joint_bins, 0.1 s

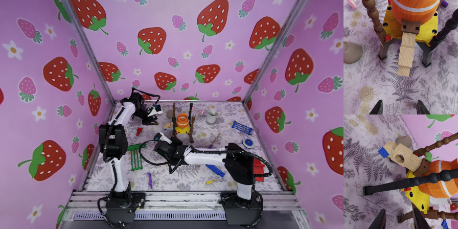R joints 67 110 76 -21 53 -6, 304 52 138, 87 -1 -49, 39 -58 71, 32. L joints -4 117 103 -65 40 73, 423 162 160, 9 -65 -75, -99 -15 0, 39. Camera -124 55 882, 64 0 -77, 0 -100 -1

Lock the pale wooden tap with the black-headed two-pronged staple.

130 133 136 123 130 140 86 129 122 131 123 123 120 108
